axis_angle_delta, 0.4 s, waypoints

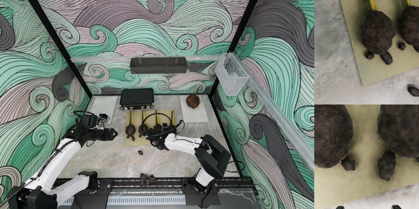R 254 -101 69, 52 -10 -85, -18 -98 0, 41. L 253 220 168, 46 -34 -82, -20 -94 28, 78. Camera -128 -67 880, 65 0 -76, -1 -100 -1

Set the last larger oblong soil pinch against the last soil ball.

right position: -3.0 3.9 1.1; rotation: -0.01 0.02 1.00 23.2; gripper: 4.5
left position: 0.0 0.0 0.0; gripper: 7.9
